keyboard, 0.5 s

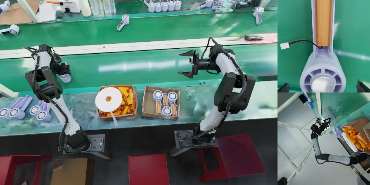R 212 661 518, -95 23 21, 5 79 -61, 91. L -520 844 576, -3 99 14, 96 -1 27, 88. Camera 899, -2 89 46, 100 2 0

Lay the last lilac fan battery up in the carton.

L> a1 f6 w1
